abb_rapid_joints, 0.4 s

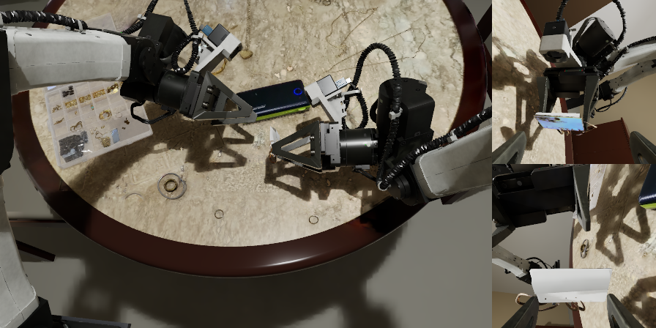R joints 23 120 46 52 -67 48, 311 -7 81, -3 99 -15, 37 -12 -92, 64. L joints -14 123 80 -35 82 17, 350 50 126, -22 -97 -13, -49 -1 87, 94. Camera 42 -13 568, 44 11 -89, 10 -99 -7
T_ROB_R: MoveAbsJ [23.2,120.1,45.8,52.4,-67.2,47.9], vmax, fine, tool0;
T_ROB_R: g_MoveTo 63.6;
T_ROB_L: MoveAbsJ [-14.2,123.3,79.5,-34.8,82.4,16.9], vmax, fine, tool0;
T_ROB_L: g_MoveTo 94.0;

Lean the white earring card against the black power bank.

T_ROB_R: MoveAbsJ [22.7,119.4,48.3,55.7,-69.0,46.9], vmax, fine, tool0;
T_ROB_R: g_MoveTo 60.7;
T_ROB_L: MoveAbsJ [-14.2,123.3,79.3,-35.4,82.0,17.1], vmax, fine, tool0;
